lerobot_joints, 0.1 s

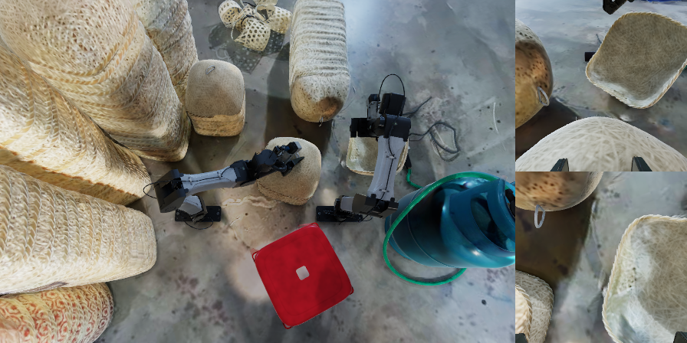R joints -12 77 97 -85 -6 -11, 270 -348 299, 44 2 -90, 0 -100 -2, 92. L joints -69 80 53 11 -7 -1, 182 -105 260, 45 -85 -26, -88 -47 0, 41. Camera -218 49 1237, 32 0 -95, 0 -100 0
{"right_j1.pos": -11.8, "right_j2.pos": 76.7, "right_j3.pos": 97.1, "right_j4.pos": -85.0, "right_j5.pos": -6.2, "right_j6.pos": -10.5, "right_grip.pos": 100, "left_j1.pos": -68.8, "left_j2.pos": 79.8, "left_j3.pos": 53.5, "left_j4.pos": 11.3, "left_j5.pos": -6.7, "left_j6.pos": -1.4, "left_grip.pos": 44}

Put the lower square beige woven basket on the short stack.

{"right_j1.pos": -11.8, "right_j2.pos": 76.7, "right_j3.pos": 97.1, "right_j4.pos": -85.0, "right_j5.pos": -6.2, "right_j6.pos": -10.5, "right_grip.pos": 100, "left_j1.pos": -70.0, "left_j2.pos": 75.0, "left_j3.pos": 62.7, "left_j4.pos": 1.9, "left_j5.pos": -12.3, "left_j6.pos": -3.4, "left_grip.pos": 0}
